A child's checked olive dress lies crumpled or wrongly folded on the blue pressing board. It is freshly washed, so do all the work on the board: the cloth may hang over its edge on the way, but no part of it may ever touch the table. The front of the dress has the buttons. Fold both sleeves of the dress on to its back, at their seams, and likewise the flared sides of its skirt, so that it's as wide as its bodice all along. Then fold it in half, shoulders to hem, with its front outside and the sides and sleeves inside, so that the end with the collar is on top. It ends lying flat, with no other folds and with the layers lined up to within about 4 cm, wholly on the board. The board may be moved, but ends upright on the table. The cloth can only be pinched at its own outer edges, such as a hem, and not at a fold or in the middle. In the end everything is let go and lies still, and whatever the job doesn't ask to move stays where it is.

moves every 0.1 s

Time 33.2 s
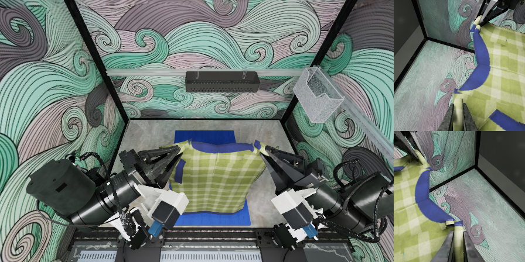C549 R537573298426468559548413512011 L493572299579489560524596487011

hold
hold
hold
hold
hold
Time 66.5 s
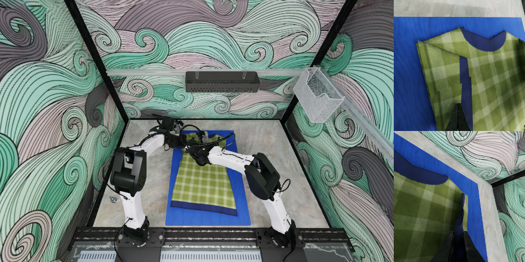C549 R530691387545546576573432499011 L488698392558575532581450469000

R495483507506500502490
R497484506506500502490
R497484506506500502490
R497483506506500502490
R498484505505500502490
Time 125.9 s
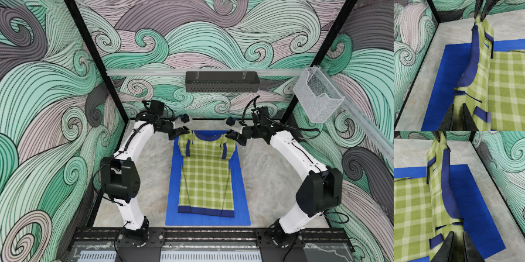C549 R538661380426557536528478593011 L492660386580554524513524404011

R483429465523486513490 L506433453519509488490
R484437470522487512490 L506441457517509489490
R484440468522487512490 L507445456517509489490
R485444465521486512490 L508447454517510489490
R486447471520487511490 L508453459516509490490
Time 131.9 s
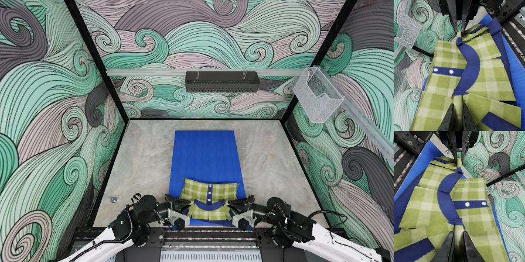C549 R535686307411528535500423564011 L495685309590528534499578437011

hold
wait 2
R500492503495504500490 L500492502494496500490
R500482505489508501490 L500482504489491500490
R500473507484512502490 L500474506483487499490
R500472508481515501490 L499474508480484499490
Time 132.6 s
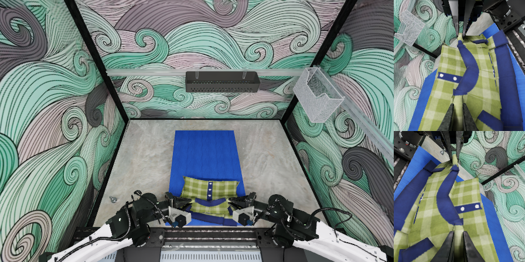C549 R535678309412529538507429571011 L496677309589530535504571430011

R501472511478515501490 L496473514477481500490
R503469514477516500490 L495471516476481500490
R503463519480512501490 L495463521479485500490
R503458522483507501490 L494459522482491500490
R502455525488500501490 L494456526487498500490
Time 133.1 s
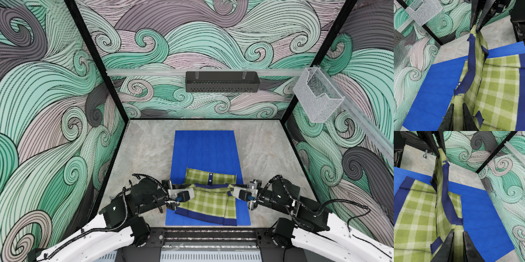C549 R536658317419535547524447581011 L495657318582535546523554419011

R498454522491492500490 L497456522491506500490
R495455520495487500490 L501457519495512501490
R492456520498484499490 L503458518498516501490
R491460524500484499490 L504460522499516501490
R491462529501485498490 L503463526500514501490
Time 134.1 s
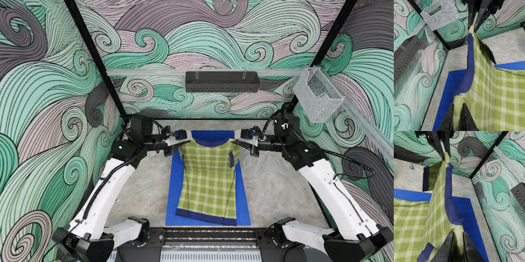C549 R536631349415538537518454587011 L495631351585538537517548414011

R494518534497493500490 L500516530496506500490
R494521534498494500490 L499521530496505500490
R495521535499494501490 L500521530498505499490
R495521535500494501490 L500520531499505499490
R495523535500494501490 L500522531499505499490
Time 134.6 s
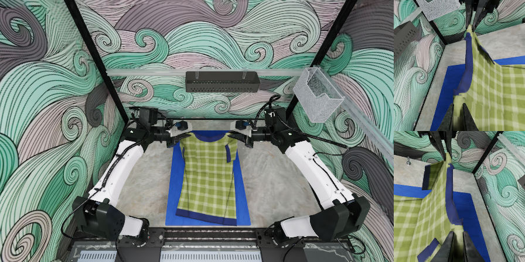C549 R536641365415541532515461591011 L495642367585542532514540409011

R495526533500495502490 L500523531500504498490
R495527532500495502490 L500524529500504498490
R495529531500495502490 L500526528499504498490
R495531532499495501490 L500528528498504498490
R495530530499495501490 L499527527498504498490
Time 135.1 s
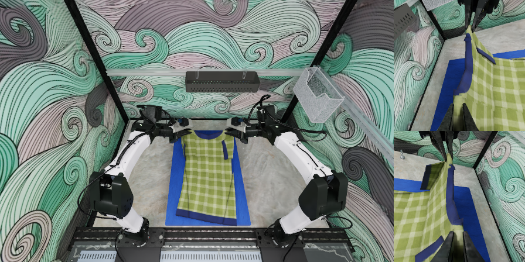C549 R535653379414543529515466593011 L495654380586543529513535407011

R495529529498496501490 L499527526497503498490
R496531528498496502490 L499527526497503498490
R496530525497496502490 L499525523497503498490
R496533525496496502490 L499527523496503499490
R496534526496497501490 L499529523495503499490
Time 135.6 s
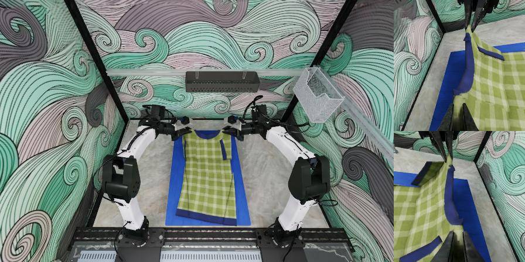C549 R535665390414544527515472595011 L495666392586545526513530406011

R496529522496497501490 L499525520495502499490
R496532522496498500490 L498529519494501499490
R497534523495500500490 L498532520493499500490
R497530519496500500490 L498525516495499500490
R498534520494502498490 L497528518494497501490
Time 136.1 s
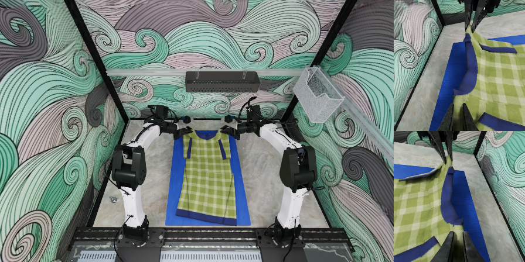C549 R534675399415546525515476596011 L495677400585547524514524404011

R499536523493505496490 L496531521493494503490
R499538527493507494490 L496534525492492505490
R499541524492507493490 L496536524492492507490
R499535516493505494490 L496529516493494506490
R499531513493504494490 L497525512493495506490
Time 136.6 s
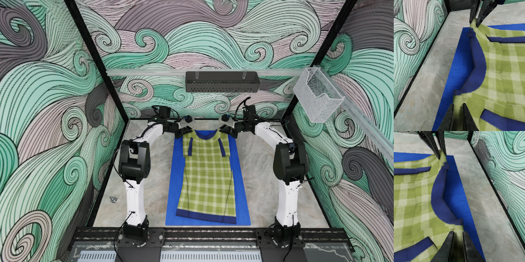C549 R535684409420552529522480596011 L494686410580553528521520404011

R499529510493504494490 L497522509493495506490
R498528510493503493490 L498523508493496507490
R498528504493502494490 L499523503492497506490
R496528502493501494490 L500523500492498506490
R495527499493500495490 L500522498492499505490
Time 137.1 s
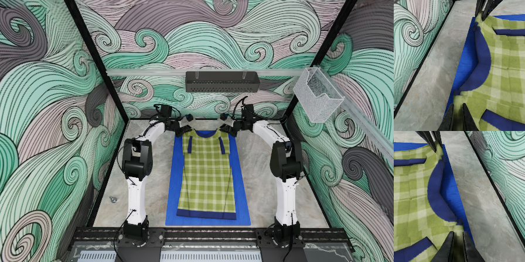C549 R536688413424557532525481595011 L493690415576558531524520405011

R495526501493500495490 L500521498492499505490
R495527500493500495490 L500521498492499505490
R495527500493500495490 L501521498492499505490
R495526499493500495490 L501521497492499505490
R495524497494500496490 L501519495493500504490
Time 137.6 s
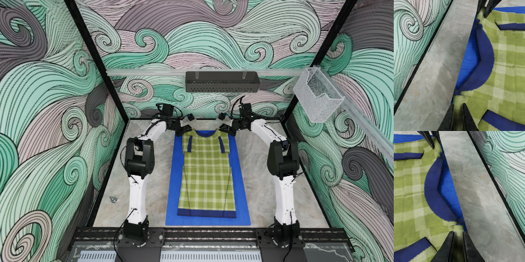C549 R536691416428561532527483595011 L493692417572561531526518405011

R495521495495499497490 L500517493493500503490
R495520494495499498490 L500515492494501502490
R495519494495498499490 L500513492495501501490
R495519494495498499490 L501513493495501501490
R495519494495498499490 L501513493495501501490
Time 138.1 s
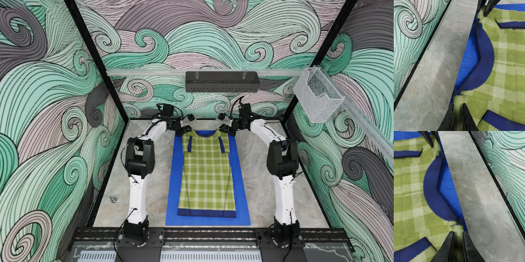C549 R536692416428562531527484595011 L493694417572563531526517405011

R495517494496498499490 L501513493495501501490
R496511495497499499490 L501510494496501501490
R498505497 L501506495
R500503498 L501502497
R501502499
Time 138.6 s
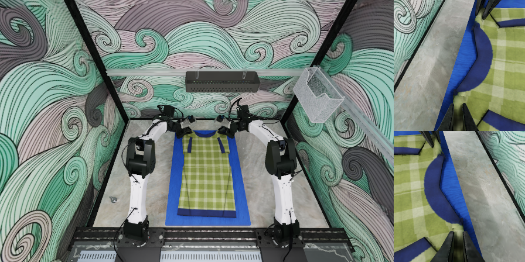C549 R534695415428564528526486596011 L493696415571564528525513404011

R501502499
R501502499
R501502499
R501502499
R501502499
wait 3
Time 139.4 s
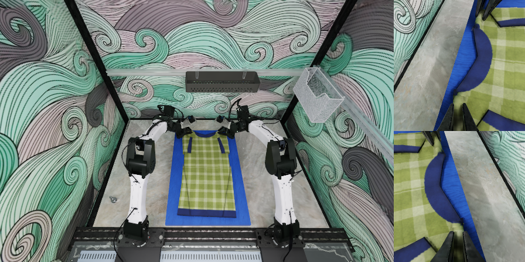C549 R534696414429564528526487596011 L493696415571564528525514404011

hold
hold
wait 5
R500490495501499502490 L500491494501501498490
R501482489502499503490 L500482489502501497490
R501466480504498506490 L500467481504502494490
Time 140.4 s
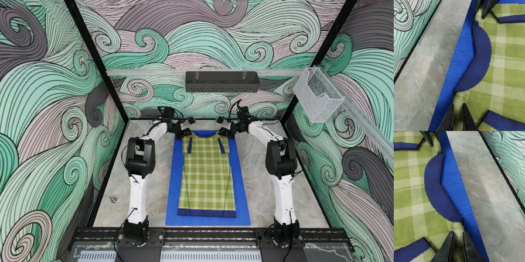C549 R535697413429564528526488596011 L493698413571565527525512404011

R500450472506497508490 L501449474506504492490
R498435468510495511490 L502434469510505490490
R496425468513494512490 L502424468513506488490
R496422464515493512490 L502422464515506489490
R496424462515493511490 L502424462517507489490
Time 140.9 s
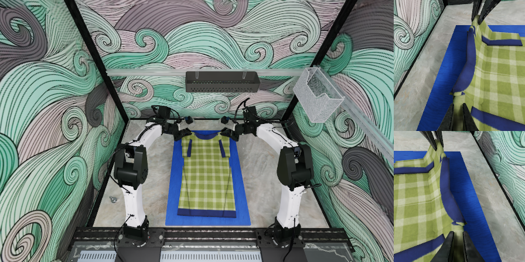C549 R535680399423556529523482596011 L493680400578557527521517404011

R497429457516492510490 L502429459517507491490
R497431455517492509490 L501431457518508492490
R497436453517492507490 L501434455518507493490
R497438452517492506490 L502438452518507494490
R496444449516493505490 L503445450517507495490
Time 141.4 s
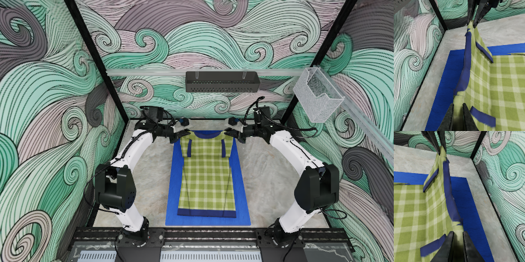C549 R536658382417546533519468593011 L493659383583547531517533407011

R496450446516493504490 L504448449516507495490
R496460447514494503490 L503459451514506496490
R497467451513495503490 L502468452512505497490
R497476461510496502490 L502476460510504497490
R498488463509498502490 L502486462509503498490
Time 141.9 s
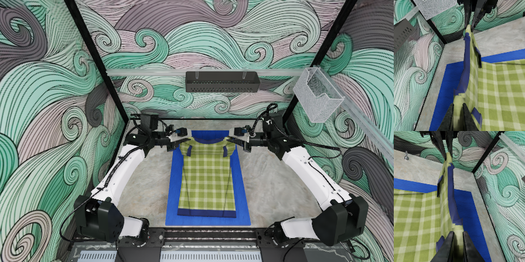C549 R535648364414540534515457589011 L494648366586540532512544411011

R499497462509499501490 L501495461509502498490
R499500467508500501490 L501498467508501498490
R499502470508501501490 L499502470508500498490
R499506473508502502490 L499506474508499498490
R500509478506502502490 L499508479506498499490
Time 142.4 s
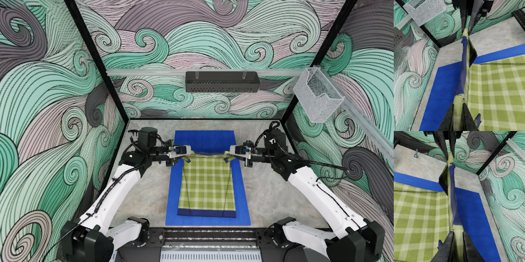C549 R535654348414539534512452587011 L495654349587539530509548413011

R500509478506502503490 L499510479506498498490
R499508478507502503490 L499510479507497498490
R498507480506502503490 L498509482506497498490
R499508478506502503490 L499509480506497498490
R499509479506503503490 L499509481507497497490
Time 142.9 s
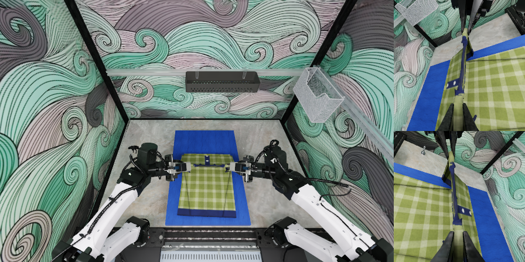C549 R535663337414538535512449585011 L494663338587538531508551414011

R499508482505503503490 L499509483506497497490
R499508481506502503490 L498510482506497497490
R500509481506503504490 L499510482507497497490
R500507484505502504490 L499508486506497498490
R500508482506502503490 L499509484506498498490
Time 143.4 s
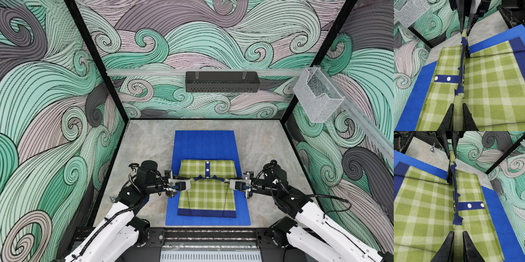C549 R535672326414537535511446583011 L494671328588536531507555417011

R499507481508502503490 L499508482508498498490
R498512474509499502490 L499514476508500499490
R500511474510499502490 L498513474510501499490
R501505479512499502490 L497509478512501499490
R501504482512498501490 L497511481511501501490
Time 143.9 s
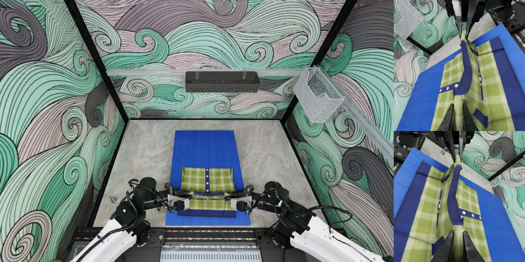C549 R534680314411534532505438578011 L495678315590532529502564423011

R501502491510500501490 L497508490508500501490
R502503494510501500490 L496507494508499501490
R502504495510501500490 L496507496509498501490
R501505494510501500490 L497507494509499501490
R501502497508501500490 L497505497507498501490
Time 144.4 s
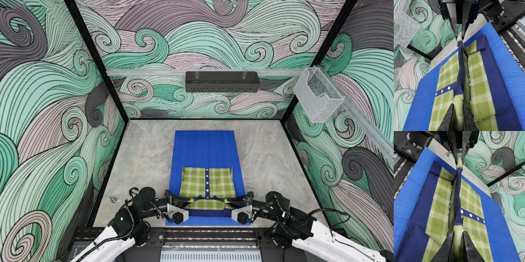C549 R534683308410531531501430572011 L495682310591531528498571430011

R502502500507502500490 L497505500505497501490
R502501501507503500490 L497505501505496501490
R501502499507502501490 L497506500506497500490
R501502498507502501490 L497505500506497500490
R502502500507503501490 L497505501506497500490
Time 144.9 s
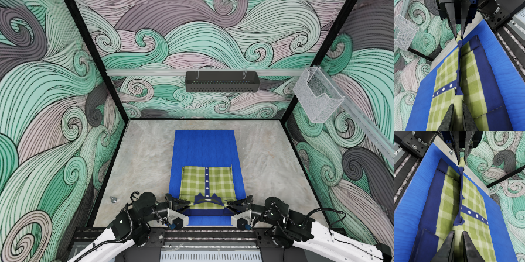C549 R534686306411531532499426568011 L495685308591530529496575434011

R502498502506503502490 L497502502505497500490
R501495504505503502490 L497500504504496500490
R501494505504503502490 L497497505503496499490
R501493504503502502490 L498496504502496499490
R500493504502502502490 L498496504502497499490
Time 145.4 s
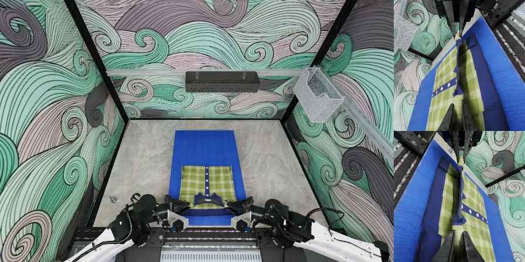C549 R534687306411531534499424565011 L494686307590531530495577436011

R500493503502502502490 L498496504501497498490
R500493503502502502490 L498496504501497498490
R500493502502501503490 L499496503
R500493501501500503490 L500498502
R499494501
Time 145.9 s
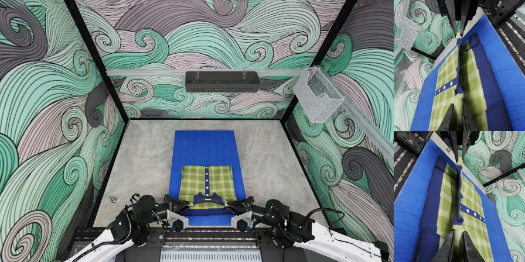C549 R534686307411529536501423564011 L494685308590529532497578437011

R499497500
R499498500
hold
hold
hold
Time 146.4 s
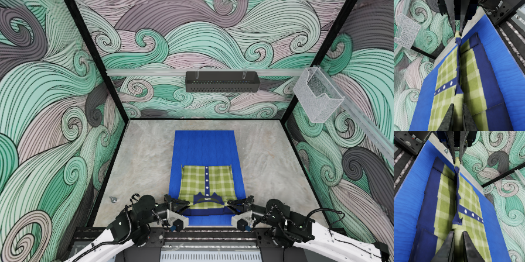C549 R534686307411528536502423564011 L494685308590529533498577437011

hold
hold
hold
hold
hold
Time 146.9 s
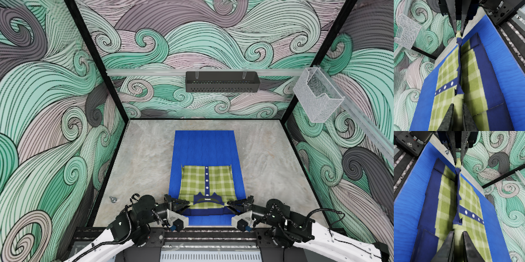C549 R534686307411528535501423564011 L494685308590529533498578437011

hold
hold
R500500500500501499540 L500500500500500500540
R500500500500501499540 L500500500500501500540
R500500500500501500534 L500500500500501500534
R501499500501501500507 L500500499500501500507
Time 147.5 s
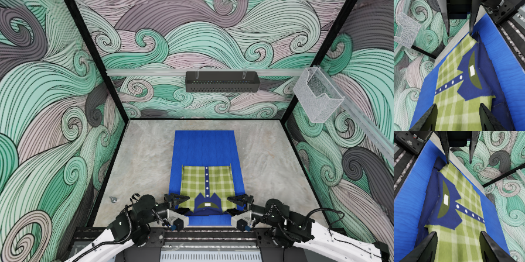C549 R534686307411529536501423564052 L494685309590529534498577437052

L501499498
L501499498
L501499498
L500499498
R500491498 L500491497
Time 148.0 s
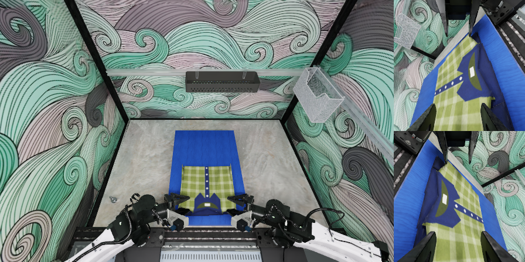C549 R534686307411528537502423563055 L494685308590529533498577436055

R500482496 L500482496
R500468494 L500469494
R500459494 L499459493
R501463495 L497462495
R501471497497502499500 L496470498498496502500
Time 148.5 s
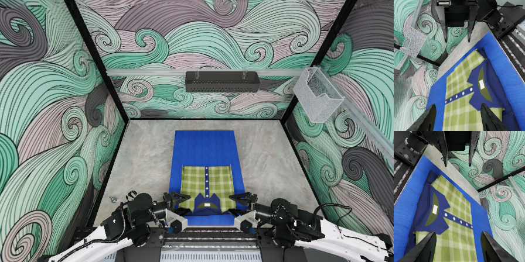C549 R534674304410526535501421562055 L495673305592526529497579439055

R502486500497502498500 L495486502497495503500
R502495502497502498500 L495497503497495503500
R501501501497502498500 L495502504498495503500
L496502503498496502500
R500498501 L496501502498497501500
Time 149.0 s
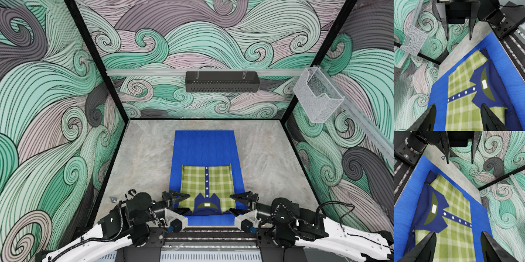C549 R534671304411529536500422563055 L495670305591528531497578438055

R500496501 L497500502498497501500
R500496501 L497499502
R500497501 L498497501
L499497500
hold
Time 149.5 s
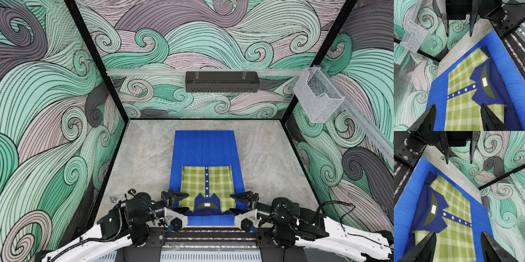C549 R534670304411529536501423564055 L494670305590529533498577436055

hold
hold
hold
hold
hold
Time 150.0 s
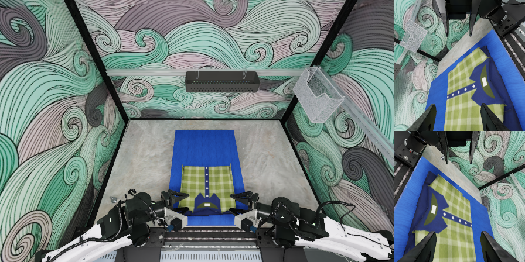C549 R534670304411529536501423564055 L494670305590529533498577436055

hold
hold
hold
hold
hold
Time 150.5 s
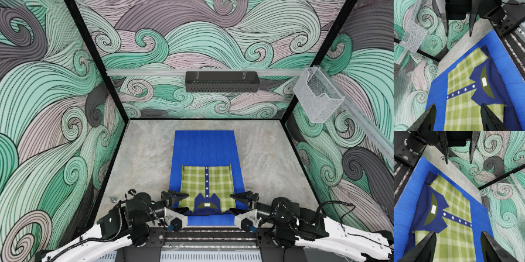C549 R534670304411529536501423564055 L494670305590529533498577436055

hold
hold
hold
hold
hold
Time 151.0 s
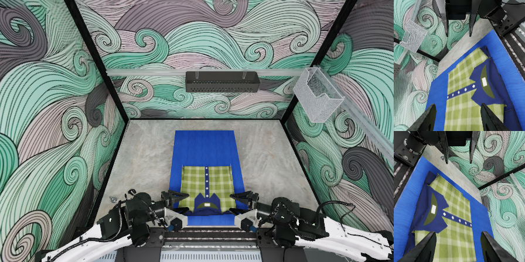C549 R534670304411529536501423564055 L494670305590529533498577436055

done
